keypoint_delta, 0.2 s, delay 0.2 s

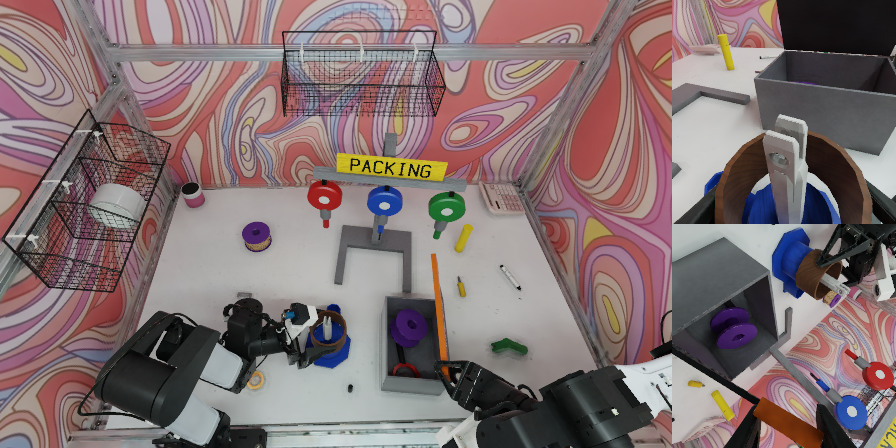R 191 648 201, -50 60 63, -73 -68 7, 36. L -21 779 326, 94 23 26, 26 1 -96, 80. Camera 872, 0 78 63, 100 0 0

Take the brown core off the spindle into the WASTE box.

R500500500497497501503503500 L501476504489504542508507462
